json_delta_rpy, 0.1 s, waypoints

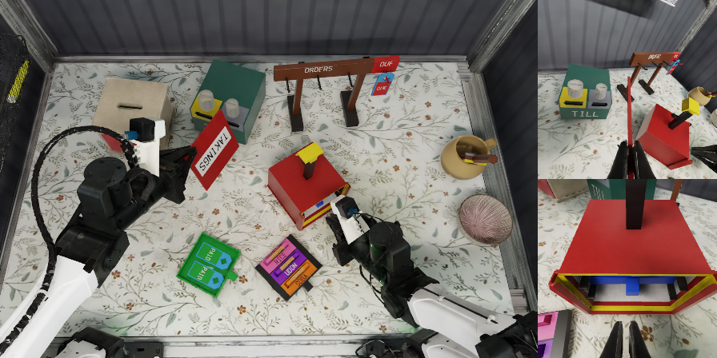R 274 -148 69, 72 48 -49, 56 -83 0, 4. L 345 136 254, 77 -57 -29, -47 -82 34, 4. Camera 1 2 928, 40 -1 -92, -1 -100 1

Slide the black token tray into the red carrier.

{"right": {"position": {"x": -58.6, "y": 1.1, "z": -6.7}, "rotation": {"roll": -4.7, "pitch": 6.8, "yaw": 1.0}, "grip": 0.41}, "left": {"position": {"x": 0.8, "y": 1.5, "z": 1.1}, "rotation": {"roll": 0.3, "pitch": -0.2, "yaw": -0.3}, "grip": 0.00}}
